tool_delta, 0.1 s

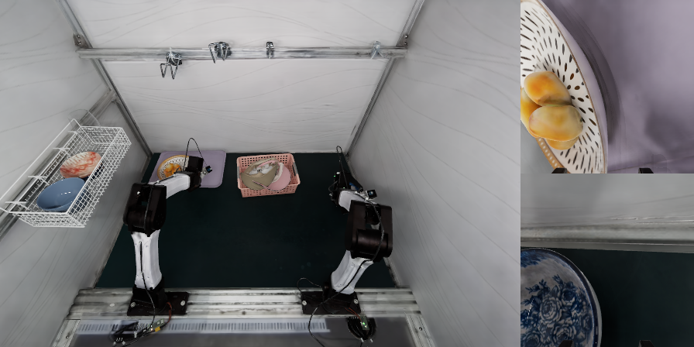R 415 820 510, 61 73 32, 14 30 -94, 37. L -367 831 651, -49 68 55, 42 73 -53, 39. Camera 883, 0 77 64, 100 0 0

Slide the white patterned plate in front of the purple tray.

R502495509503501501499 L502494512501503497499
